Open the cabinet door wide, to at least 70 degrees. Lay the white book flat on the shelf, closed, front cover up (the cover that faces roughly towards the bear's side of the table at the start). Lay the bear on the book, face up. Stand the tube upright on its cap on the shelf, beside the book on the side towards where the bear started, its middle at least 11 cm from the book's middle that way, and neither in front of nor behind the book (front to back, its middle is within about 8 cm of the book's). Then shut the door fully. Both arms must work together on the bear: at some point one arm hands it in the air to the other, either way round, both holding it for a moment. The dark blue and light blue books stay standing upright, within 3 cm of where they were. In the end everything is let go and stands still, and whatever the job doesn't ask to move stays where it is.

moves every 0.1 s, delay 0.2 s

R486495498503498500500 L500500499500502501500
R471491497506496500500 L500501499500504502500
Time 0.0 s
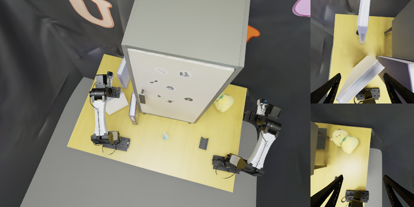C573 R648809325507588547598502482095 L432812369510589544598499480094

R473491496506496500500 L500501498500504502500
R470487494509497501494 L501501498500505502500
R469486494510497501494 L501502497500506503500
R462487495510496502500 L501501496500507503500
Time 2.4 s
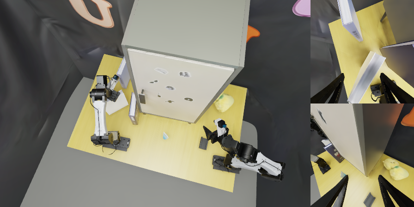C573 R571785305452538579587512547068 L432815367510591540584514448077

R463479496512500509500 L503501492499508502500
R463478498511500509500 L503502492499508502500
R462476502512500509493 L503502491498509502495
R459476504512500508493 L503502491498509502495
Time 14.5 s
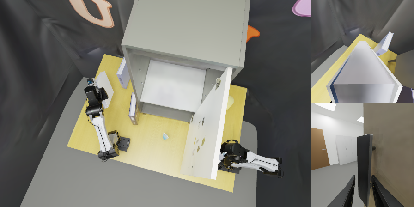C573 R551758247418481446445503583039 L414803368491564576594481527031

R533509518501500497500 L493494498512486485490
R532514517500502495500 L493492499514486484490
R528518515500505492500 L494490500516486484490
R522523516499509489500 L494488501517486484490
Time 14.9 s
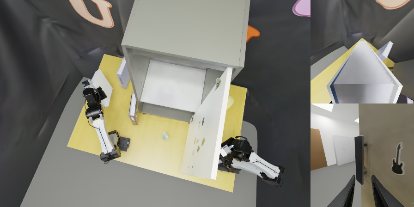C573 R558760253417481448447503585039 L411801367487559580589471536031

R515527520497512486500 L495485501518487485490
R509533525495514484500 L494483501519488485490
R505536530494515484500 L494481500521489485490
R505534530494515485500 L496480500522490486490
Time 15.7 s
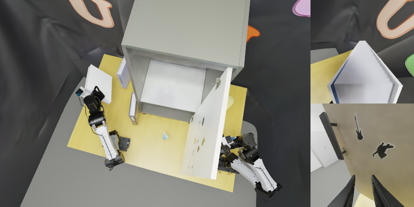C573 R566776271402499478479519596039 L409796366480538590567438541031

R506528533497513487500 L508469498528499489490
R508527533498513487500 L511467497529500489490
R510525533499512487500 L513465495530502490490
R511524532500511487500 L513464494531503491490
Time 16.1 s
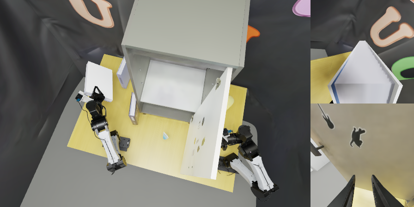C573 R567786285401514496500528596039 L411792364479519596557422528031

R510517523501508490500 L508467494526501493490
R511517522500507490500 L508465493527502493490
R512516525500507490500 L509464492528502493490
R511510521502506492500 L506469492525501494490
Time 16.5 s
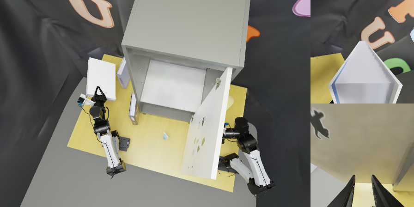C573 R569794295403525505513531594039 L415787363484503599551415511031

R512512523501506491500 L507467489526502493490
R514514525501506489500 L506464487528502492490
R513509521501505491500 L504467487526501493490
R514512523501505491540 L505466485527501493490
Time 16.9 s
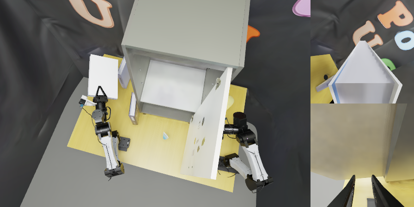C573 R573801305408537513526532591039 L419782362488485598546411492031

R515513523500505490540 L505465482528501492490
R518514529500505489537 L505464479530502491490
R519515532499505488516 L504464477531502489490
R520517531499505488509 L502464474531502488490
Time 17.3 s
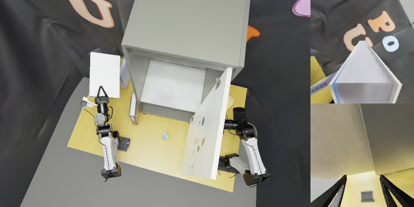C573 R577807315414548518536531588086 L423777360492468594540412473031

R521516529499504488500 L501463471532502487490
R522515529499504488500 L500466469531503487490
R522515530499504488500 L500469468530504486490
R523516530499503488500 L500471466528505485490
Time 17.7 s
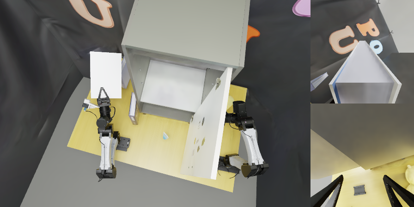C573 R583815326423560522546529584094 L426769356493446584531419451031

R524517530499503488500 L501474466527506485490
R520511522499502491500 L499482473521505488490
R520511522499502492500 L498486474519506489490
R521511524499502491500 L501489476517507490490
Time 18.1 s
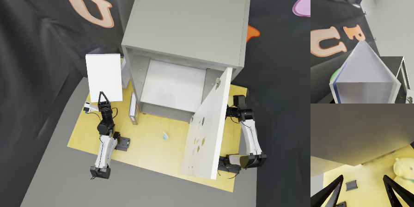C573 R590822336432570523553525581094 L429760346491427567517432428031

R518508521499502493500 L502495484512507492490
R520512523498502492500 L508496485511509494490
R522513523497502491500 L510498487511510496490
R519509521498502493500 L511503495506508498490
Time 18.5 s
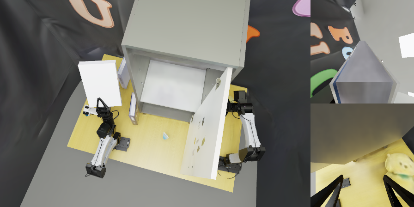C573 R595827344440576524558521579094 L428753335487415550505449414031

R521513522498502492500 L517503495506510501490
R522514522497502491500 L522503496505511503490
R519510520498502493500 L524505503501509505490
R522513522497502492500 L532506505500509509490
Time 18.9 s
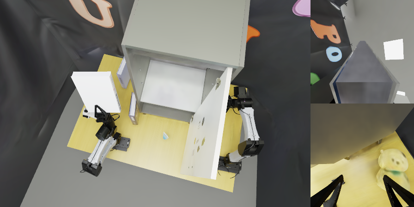C573 R601832352448582524562517576094 L428748324484407533490468406031

R524516522497502491500 L540505506499510513490
R523514523497502491500 L546505510497510516490
R524518523496503491500 L558506512496509522490
R525520523496503490500 L566507511496509526490
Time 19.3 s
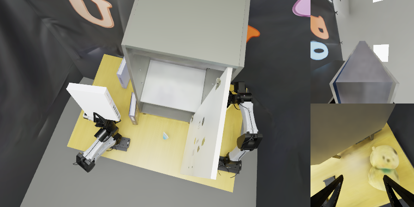C573 R607838360457587524566513574094 L428747316482404523475482405031

R527520525496503489500 L568507505498510526490
R526522522496503489500 L566508500500508526490
R523521517495503489500 L562510500500506525490
R519518512495502491500 L558511501499504524490
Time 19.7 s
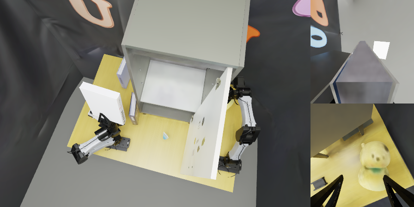C573 R613844368467592523570508571094 L438746316494403525465479409031

R516514510495502492500 L556512503498503523490
R513511507496502494500 L555512504498502522490
R510509503496501495500 L554513506498501522490
R508508501495501496500 L552513507498501522490
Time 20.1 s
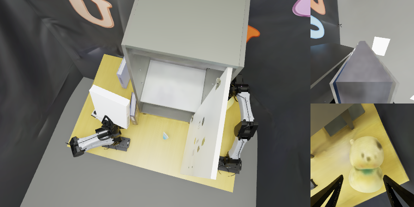C573 R618851373477595520572502569094 L444746313502403522460479411031

R507507501495501497500 L549513506498502521490
R506508500495501498500 L548513505498503521490
R505509498495501498500 L550513505497503521490
R504509498495501498500 L552514505497503522490
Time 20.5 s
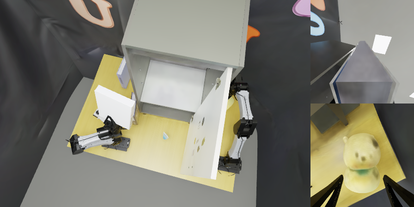C573 R621853376483597519573499568094 L447746312506403522460478411031

R503506499495501498500 L552514506497502522490
R501504498496501499500 L550514507497501522490
R499502497496501501500 L549514508497501521490
R498501495497501502500 L548514508497501521490
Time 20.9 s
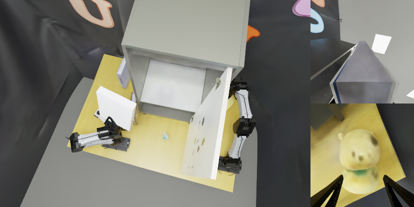C573 R622856376487598517574498568094 L448746311507403522458477412031

R498501496497500502500 L548514508497501521490
R498501496497500502500 L548514508497501521490
R498501497497500502500 L547513508497501521490
R498501497 L544513508497500520490
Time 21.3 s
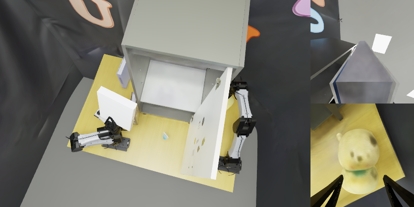C573 R623856376488598517574498567094 L448747311508403522458477412031

R498501498 L538512507498500517490
R498500499 L529511506498500513490
L520508505498500509490
L511504504498500505490
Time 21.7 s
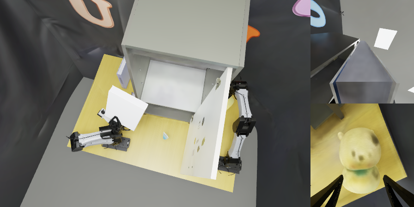C573 R622856375487598514574500567094 L456748312519404522461472412031

L501500502
L493498500
L490496499500500496490
L489496499500500496490
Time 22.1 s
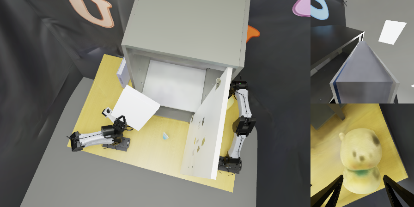C573 R622856375486598514574501567094 L463751314529407524464466413031

L489496499500500496490
L491496499500500496490
L494497500
L497499501
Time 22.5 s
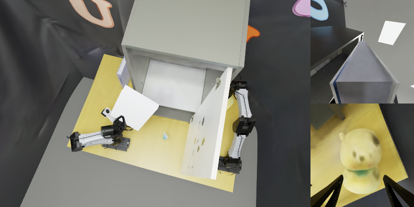C573 R622856375486598514574501567094 L461750313527407523463467413031

hold
L502500502
L503500502
L503500502
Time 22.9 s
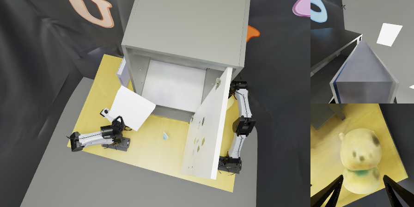C573 R622856375486598514574501567094 L460750313525406523463469413031

L503500501
L503500501
L503500501
hold
hold
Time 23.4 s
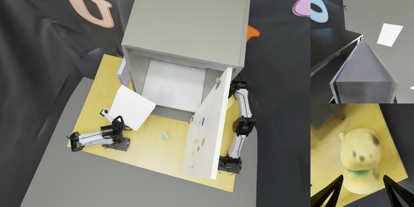C573 R622856375486598514574501567094 L460750313525406524463468413031

hold
hold
L498498499
L497498499
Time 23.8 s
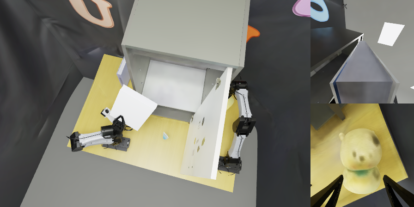C573 R622856375486598514574501567094 L461750314527407524463467413031

L497498499
R500506499 L512501496498504504490
R500512498500498500500 L526503493495507508490
R501522497 L539506495490508513490
R501526496500497500500 L548509501487505517490
R500524499502497500500 L549512510483501518490
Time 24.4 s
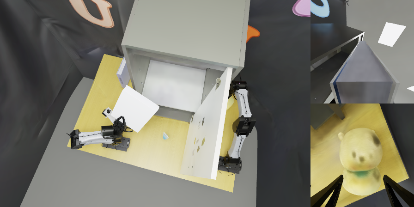C573 R622858375486598513574502567094 L464750312531408525457463417031

R499519502503497500500 L546513516480499518490
R499511504505499500500 L538513520478497515490
R499508501503501499500 L530512521477496512490
R500506501503506499500 L522511522476495509490
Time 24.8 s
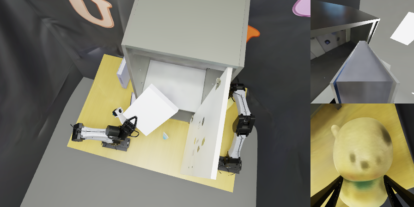C573 R621867374485598511573503568094 L484755313552424539464439429031

R501504500502512499500 L518510522475495507490
R501504500502518499500 L511508522475494503490
R501503499501522498500 L509506521475493501490
R500504498500524498500 L508508520475493500490
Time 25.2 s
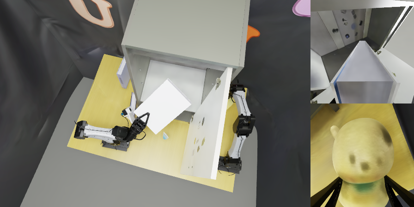C573 R621868375485598514577503564094 L494762319560444557481421442031

R500504497500525498500 L509510519475493500490
R500504495499526498500 L508513518476492499490
R501504495499527498500 L508515517476491498490
R501504494498527497500 L506518517477489498490
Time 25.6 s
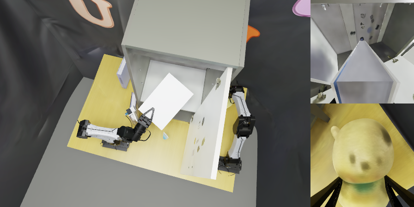C573 R621868375488598518589503546094 L499767326555466576493407463031

R501504493498527497500 L505521518478488498490
R501504492498527497500 L500524518481485497490
R502505492498527497500 L497527519483482498490
R503505491498527498500 L493530518486482498490
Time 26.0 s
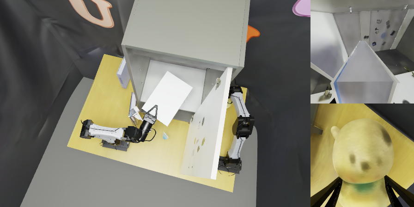C573 R620867376492598521597503524094 L503774330545486588501401484031

R503505491497527498500 L490530516489483498490
R503505490497528498500 L489529511493487496490
R502505490497528498500 L489527507496491495490
R502505491497527498500 L491525505498494494490
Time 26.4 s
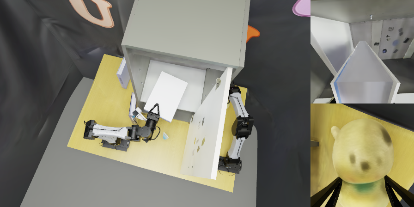C573 R619867376497598522600503500094 L503784335530499595507400497031

R502504491497527498500 L491529504498495495490
R502504492497526498500 L491525504499495495490
R501504493497526498500 L490518504499495493490
R501505493497521498500 L490510504499496493490
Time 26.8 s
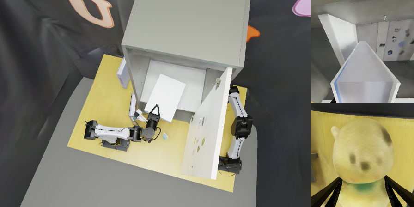C573 R619867376502598522597503476094 L503792335528501596508400499031

R501506494497517497500 L490505504500496494490
R502501494497511497500 L490504504500496496490
R502497494497507497500 L490503504500496496490
R502489494498504497500 L490502503500496497536
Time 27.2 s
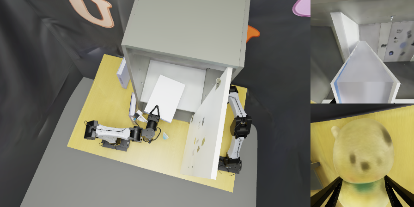C573 R618867376506598520590503456094 L503796335528501596505400500031

R502483495498502497500 L490502503500496497536
R502480496499501497500 L491501503500496498530
R502482497499500497500 L494508502500497505500
R502490495498500496500 L500512501501498508500
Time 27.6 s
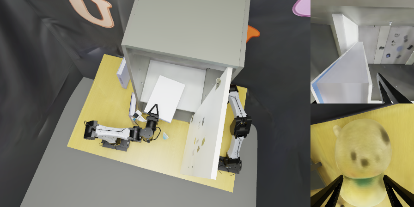C573 R619864375506598518588503453094 L502793336526500596497400501065

R503492495498500496500 L502511500501500508500
R503493496498500497500 L503511500501500508500
R502492497499499497500 L504509500500501507500
R502491497500499497500 L503506500500501505500
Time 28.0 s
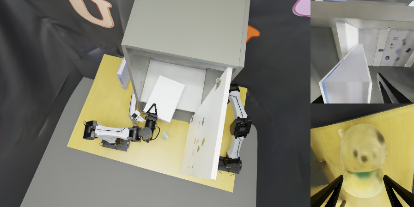C573 R619859375506598517588502453094 L500794336523500597497400500066

R502491497500499497500 L503504499500501504500
R502491498500499497500 L503501499
R502491499500499497500 L503500499
R502494499500499497500 L503499499
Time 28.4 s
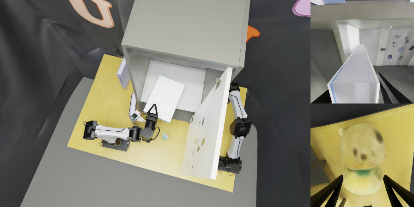C573 R619858375507598517588502453094 L500796337523500597502400500066

R502498498500499497500 L502498499
R502501498499500497500 L501497500
R502501498500499497500 L500497500
R502501498500499497500 L500497500
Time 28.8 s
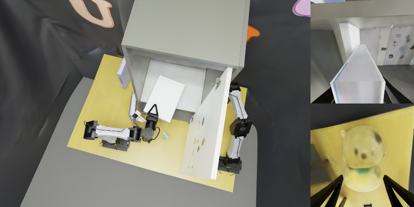C573 R619856375507598517588502453094 L500797337523501597503400500066

L501497499
L501497499
L500497500
hold
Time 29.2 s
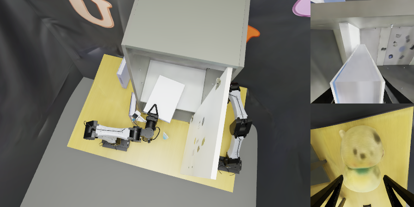C573 R619857374509598517588500453094 L500796337523501597503400500066

R500497501
R499497501
R499496501
R499496501
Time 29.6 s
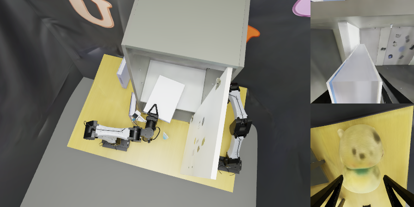C573 R619857374509598516588499453094 L501796337524501597503400500066

R500497500
R500497500
R500497500
R500497500
R500497500
R500497500
R500497500
R500497500
R500497500
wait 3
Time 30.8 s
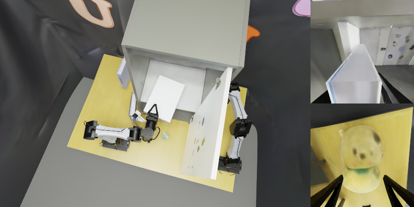C573 R619856374509598517589500454094 L501796337524501597502400500066

hold
R503501500500500503500 L503500492500502500500
R505501500500499506500 L506500485500505500500
R510503499500498512500 L510500473500509500500
R514505499500497517500 L513500463500512500500
R516507499500496518500 L513501462500512500500
R513507499502495520500 L512501462500512500500
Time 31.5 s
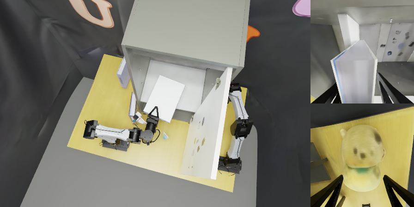C573 R620856374503598517589505455094 L503796331531501595502400500066

R508508499503493521500 L512501462500511500500
R505506499503493521500 L511502464500510500500
R506505500504493521500 L510508470500508500500
R506505500505494521500 L509515475501506501500
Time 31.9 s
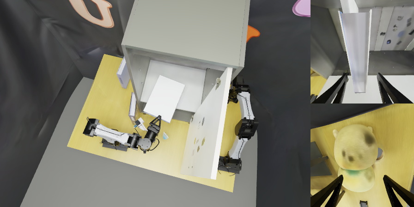C573 R627858372486598518588520457094 L508795318547500588501400500066

R506508497504494521500 L507525487501503502500
R506507496505494522500 L505535497501501503500
R505506497506494522500 L505532513502498504500
R505508496506494522500 L507525524501497503500
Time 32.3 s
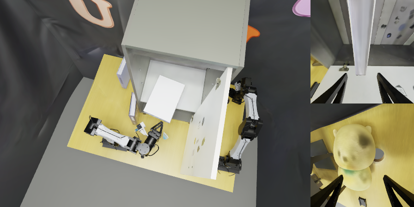C573 R632860371469593520584537461094 L510797310554500584499400501066

R504509495506494522500 L510516534501495502500
R503511494506494523500 L512513536501495502500
R503515493505495524500 L513513539501493503500
R503518492505495525500 L513513544501490505500
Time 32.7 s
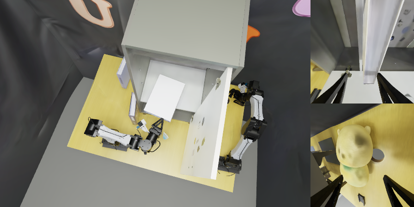C573 R636860369451583525577555467094 L512802319550500586498400501066

R503521492504496524500 L512513542501489505500
R500521492504496523500 L511509538500491504500
R497517494504497522500 L509507532500492503500
R495515494503497520500 L508506528500493502500
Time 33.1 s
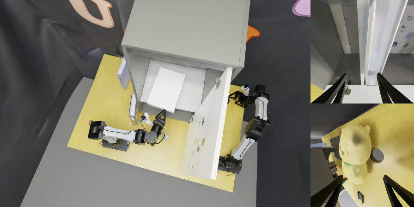C573 R640862368438573529568568473094 L515804331541500591500400500066

R494513494502498518500 L507507524500494502500
R495513494500499516500 L506507521500495502500
R495513494499500515500 L505507517500496502500
R495513495499500514500 L505507515500496503500
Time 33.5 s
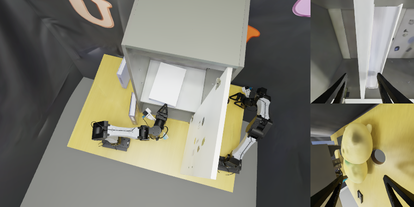C573 R640863367429563531560578480094 L517803340534500594500400500066

R495513495498500513500 L505508513500497503500
R494513496498500513500 L504508513500497503500
R495513496497501512500 L504509514500497503500
R495513496497501512500 L504509514500496503500
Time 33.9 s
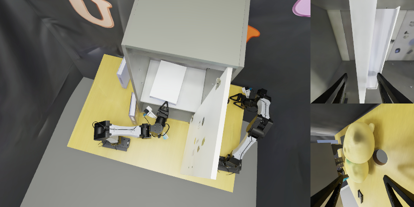C573 R640864367425558532556581483094 L518803343532500595499400500066

R496512496497501511500 L504509512500496503500
R496512495496501510500 L503509509500497504500
R497513495496501510500 L501509507500498504500
R497512495495501509500 L501509507500498504500
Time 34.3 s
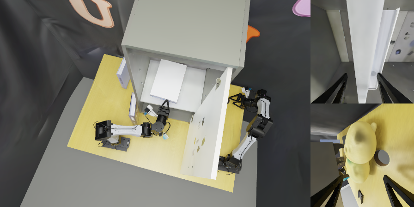C573 R640864367423556532554583485094 L519803345531500595499400500066

R498511496496501508500 L501509507500498504500
R498506497497501505500 L501509507500498504500
R498500499 L501509506500498504500
R499498500 L500509506500498504500
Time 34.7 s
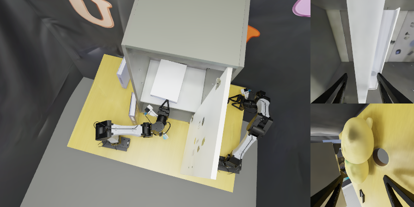C573 R639867366420551531547586481094 L519803345531500595498400500066

L500509506500498504500
L500509506500498504500
L500509506500498504500
L500509506499498504500
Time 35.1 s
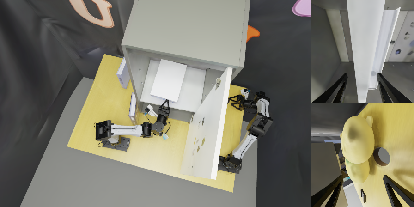C573 R639867366419550531546587481094 L519803345531499595498400500066

L500509506499498504500
L499508506499498504500
L499508506500498504500
L499509506500498504500
